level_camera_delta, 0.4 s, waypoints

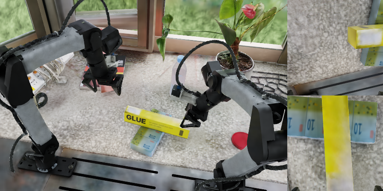R 163 700 635, -49 86 16, 32 1 95, 82. L -122 631 693, 17 98 2, 93 -15 -34, 93. Camera 833, 1 68 73, 100 -2 0

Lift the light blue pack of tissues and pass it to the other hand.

R467572511498500496501 L500500500
